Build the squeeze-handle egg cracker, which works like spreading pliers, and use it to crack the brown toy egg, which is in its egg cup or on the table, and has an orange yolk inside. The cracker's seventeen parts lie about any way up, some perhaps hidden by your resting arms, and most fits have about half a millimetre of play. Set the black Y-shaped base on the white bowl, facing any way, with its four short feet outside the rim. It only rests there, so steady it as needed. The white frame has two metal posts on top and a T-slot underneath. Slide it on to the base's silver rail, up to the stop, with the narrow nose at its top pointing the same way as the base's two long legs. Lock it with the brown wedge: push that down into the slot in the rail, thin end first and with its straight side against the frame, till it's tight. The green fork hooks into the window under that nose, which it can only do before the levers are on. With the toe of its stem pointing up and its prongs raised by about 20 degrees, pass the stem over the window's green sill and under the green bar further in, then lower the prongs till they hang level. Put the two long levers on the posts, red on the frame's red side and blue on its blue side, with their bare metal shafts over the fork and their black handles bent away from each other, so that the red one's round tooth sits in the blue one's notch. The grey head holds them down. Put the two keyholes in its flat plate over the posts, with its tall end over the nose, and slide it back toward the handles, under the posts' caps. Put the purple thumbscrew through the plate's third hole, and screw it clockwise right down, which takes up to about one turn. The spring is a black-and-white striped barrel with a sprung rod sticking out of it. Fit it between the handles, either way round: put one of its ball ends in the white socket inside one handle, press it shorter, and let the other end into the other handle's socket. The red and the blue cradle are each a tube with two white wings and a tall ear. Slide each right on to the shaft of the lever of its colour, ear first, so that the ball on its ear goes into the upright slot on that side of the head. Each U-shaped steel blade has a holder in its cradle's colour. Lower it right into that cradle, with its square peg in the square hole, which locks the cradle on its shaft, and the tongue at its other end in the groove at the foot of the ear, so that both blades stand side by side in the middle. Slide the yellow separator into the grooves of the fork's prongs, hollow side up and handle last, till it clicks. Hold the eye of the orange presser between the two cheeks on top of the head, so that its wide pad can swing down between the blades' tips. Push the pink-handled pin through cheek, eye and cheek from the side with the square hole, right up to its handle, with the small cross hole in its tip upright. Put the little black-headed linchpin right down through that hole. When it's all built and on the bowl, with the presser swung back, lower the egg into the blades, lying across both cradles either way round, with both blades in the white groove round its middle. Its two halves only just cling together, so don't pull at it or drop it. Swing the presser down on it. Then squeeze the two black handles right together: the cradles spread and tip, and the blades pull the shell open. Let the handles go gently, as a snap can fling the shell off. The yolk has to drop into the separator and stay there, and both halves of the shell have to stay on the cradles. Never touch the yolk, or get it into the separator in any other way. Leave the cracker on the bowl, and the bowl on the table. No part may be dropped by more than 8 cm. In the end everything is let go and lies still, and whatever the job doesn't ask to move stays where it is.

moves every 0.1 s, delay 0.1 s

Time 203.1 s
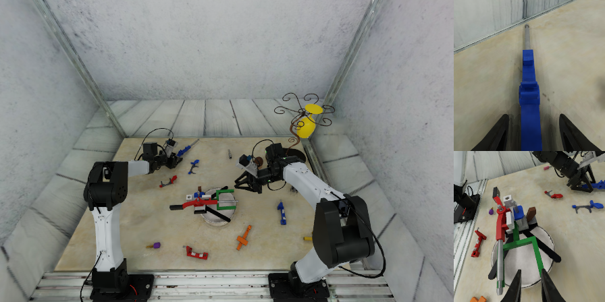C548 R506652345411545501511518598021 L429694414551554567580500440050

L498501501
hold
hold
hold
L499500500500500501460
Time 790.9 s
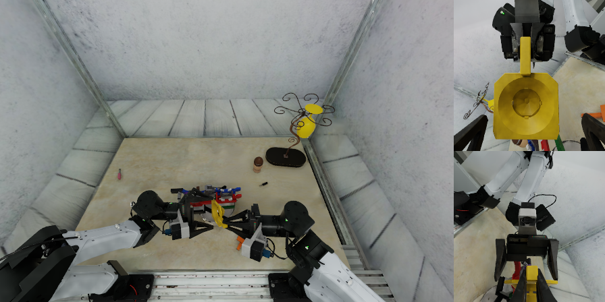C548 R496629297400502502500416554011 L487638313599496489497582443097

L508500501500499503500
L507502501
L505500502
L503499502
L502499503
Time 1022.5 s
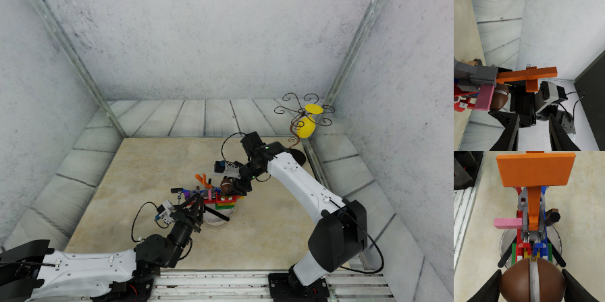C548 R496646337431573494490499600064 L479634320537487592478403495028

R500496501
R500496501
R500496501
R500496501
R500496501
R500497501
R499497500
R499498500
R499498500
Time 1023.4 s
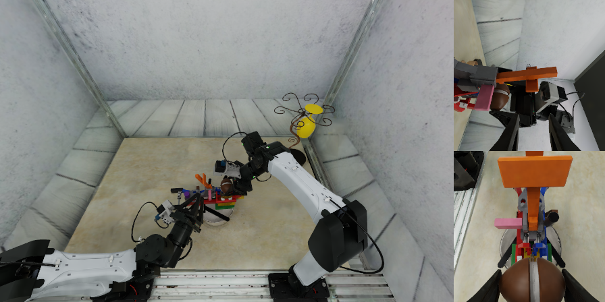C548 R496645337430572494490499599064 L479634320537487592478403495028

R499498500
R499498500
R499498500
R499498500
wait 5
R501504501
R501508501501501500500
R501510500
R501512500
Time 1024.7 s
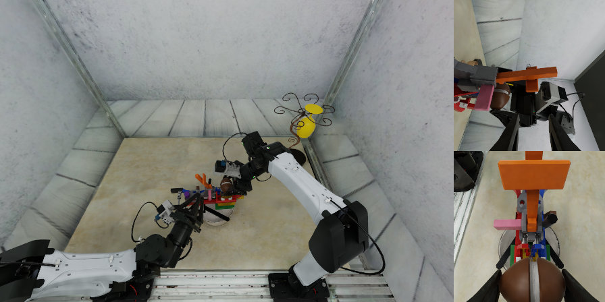C548 R496645337430571495490497599064 L479634320537487592478403495028

R500511501
R500512501
R500513500
R501510500
R501506501
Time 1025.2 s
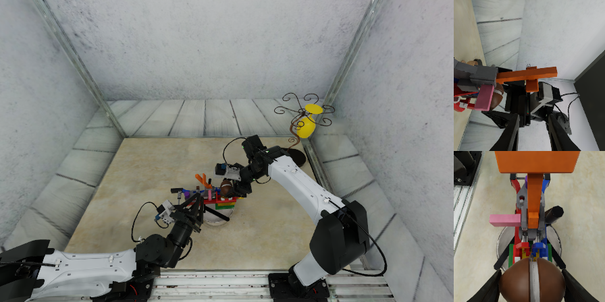C548 R496649337430571495490497599064 L479634320537487592478403495028

R501504501
R501504500
R501504499
R501504499
R501504499
R501504499
R502504499
R502504499
R502503500
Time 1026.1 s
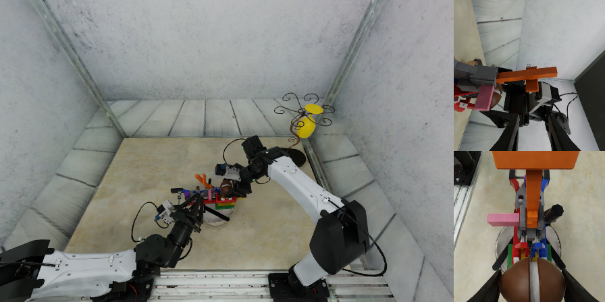C548 R496649337429571495490496599064 L479634320537487592478403495028

R501503500
R501502500
R501502500
R501502500
R501503500
R501503500
R501503500
R501503500
R501503500
R501502500
R501502500
R501502500
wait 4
R501504500
R500507500
R500509501
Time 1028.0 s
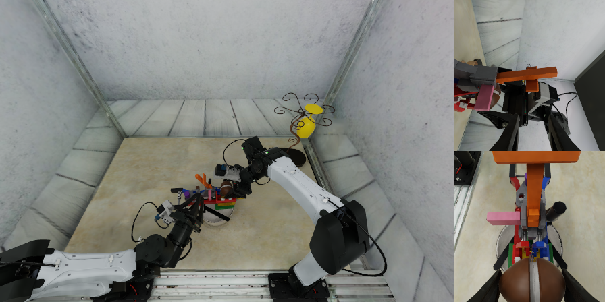C548 R496650337430571495490497599064 L479634320537487592478403495028

R500506502
R500502503
R500501502
hold
hold
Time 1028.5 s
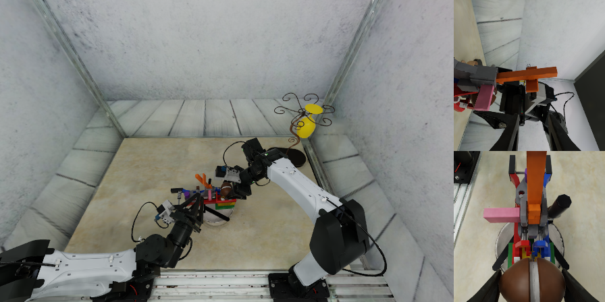C548 R496652337430571495490498600064 L479634320537487592478403495028

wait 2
R500502501500500498500
R500504501501501497500
R501505501
R500506501
R500506500
R499505500
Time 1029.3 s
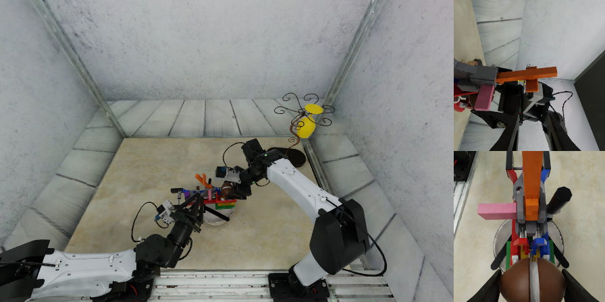C548 R496653337431572496492497600064 L479634320537487592478403495028

R499505500
R500506500
R500506500
R500506500
R500505500
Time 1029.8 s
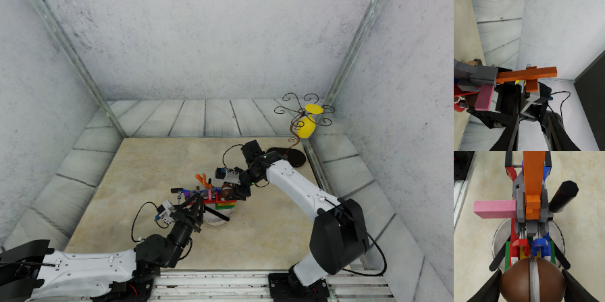C548 R496655337431572496491497600064 L479634320537487592478403495028

R500504500
R500503500
hold
hold
hold
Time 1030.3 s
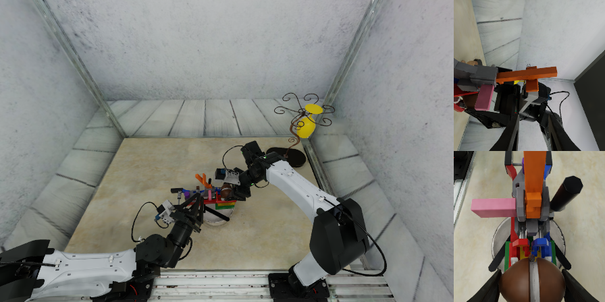C548 R496656337431572496491497600064 L479634320537487592478403495028

hold
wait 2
R500503500499499500500
R500505500
R500507500
R500509500
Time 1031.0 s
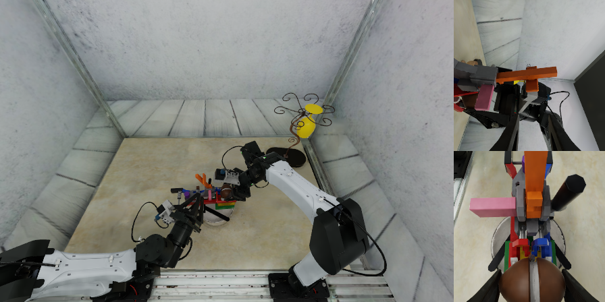C548 R496656337431573496491497600064 L479634320537487592478403495028

R500508501
R500506501
R500505501
R500505501
R500505501
R500505501
R500504501
R500504501
R500504501
R500504501
R500504501
R500504501
R500504501
R500503501
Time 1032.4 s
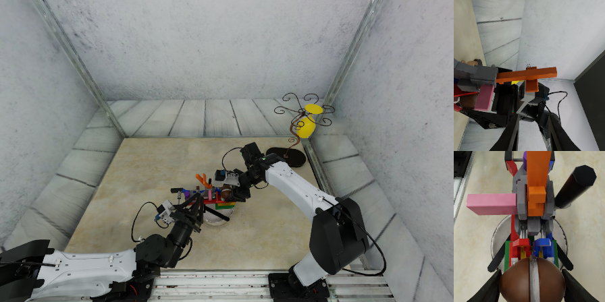C548 R496657337431572496491497600064 L479634320537487592478403495028

R500500500
hold
hold
hold
R500500500500500500514
R500500500500500500511
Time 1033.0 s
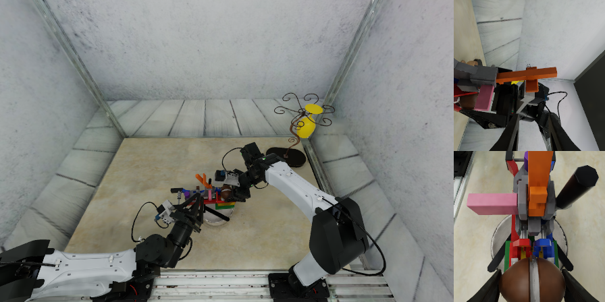C548 R496657337431572496490497599066 L479634320537487592478403495028

R500499500500500500505
R500497500
R500496500
R500496499
R500496499
R500496500
R500496500
R500496500
R500496500
R500496500
R500496500
R500496500
R500496500
R500496500
R500496500
R500496500
R500496500
R500496500
R500496500
R500496500
R500497499
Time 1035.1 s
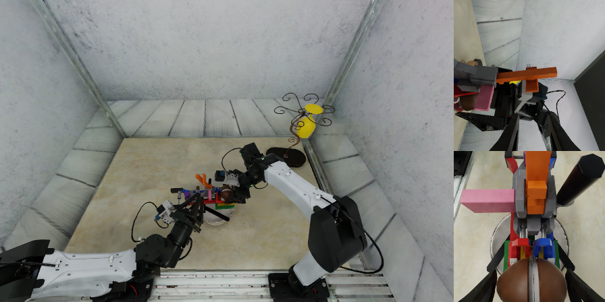C548 R496658337431573495490497599074 L479634320537487592478403495028

R500498499
hold
hold
hold
R509492500 L500500500500500500509
R517483500 L500500500500500500509
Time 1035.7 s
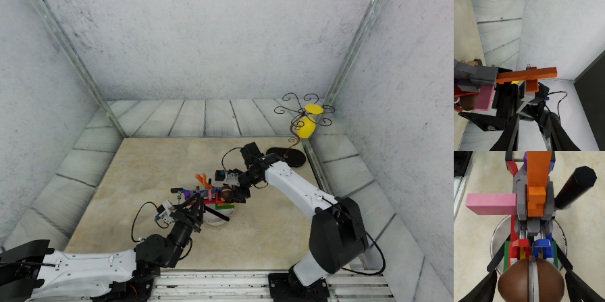C548 R496657337431572496490497599074 L479634320537487592478403495030

R526476500 L499501503501501495505
R530474498 L498503506502502489500
R536482494498498504500 L499504508503503488500
R538491492496497507500 L502503507502504490500
R535498491495496509500 L503495505503504490500
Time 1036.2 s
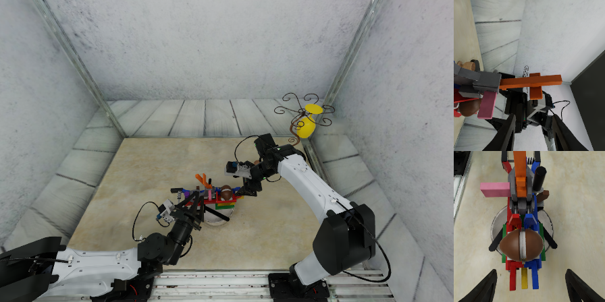C548 R508648340431572500494494600074 L478636322536484592473404494036

R527500490496495510500 L503493503502503492500
R519501489496494510500 L504496503501503495500
R515503490496494509500 L504497502501503497500
R511505491495495508500 L504498503501502498500
R509507493495496507500 L505498502
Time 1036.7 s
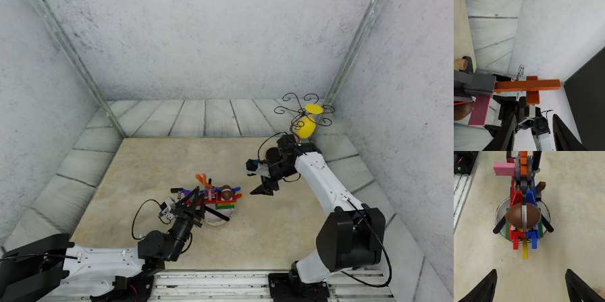C548 R520646340425566500493492599074 L478635324536480591466406493036

R507507494494497506500 L505499502
R505506494494497506500 L505497502
R505506495494498506500 L505497502
R505506496494498506500 L505496502
R505505497495498506500 L506496502
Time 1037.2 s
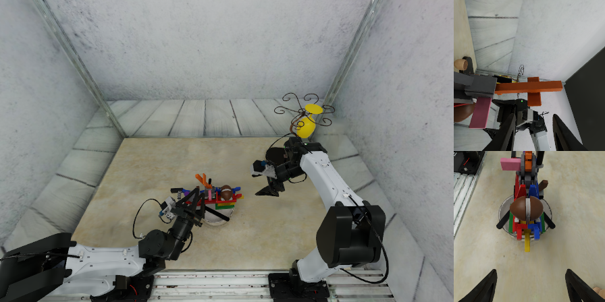C548 R524647340423564499492492599074 L478635325537480591467406493036

R502505497495498505500 L505496502500502497500
R499504497495499504500 L505496501
R497503496495499504500 L505496501
R497503497495499504500 L505496501
R497503497495499504500 L505497501
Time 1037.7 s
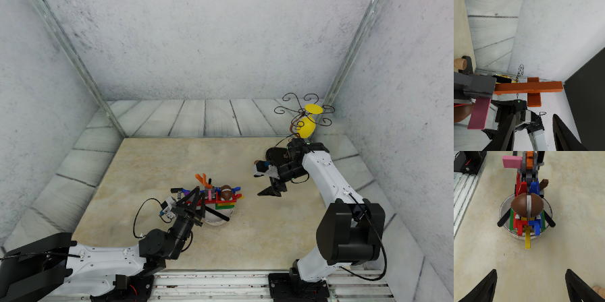C548 R526647339422563498491492599074 L478635325537480591466406493036

R497503497494500504500 L505497501
R497503497494500504500 L504497501
R498504497494500503500 L504497501
R498504497494500503500 L504497501
R498504498494500503500 L504497501
R498504498495500503500 L504497501
R498504498495500503500 L504498500
R498504498494500503500 L503499500
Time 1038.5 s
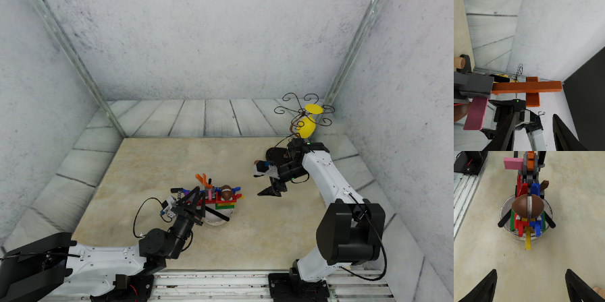C548 R526647339422562498490492599074 L479634325537480591465407493036

R498505498494500503500 L502500500
R498504498494500503500
R498505497494500503500
R498505497494500503500
R498505497494500503500
R498505497494500503500
R498505497494500503500
R498505498495500503500
R498503498497500502500
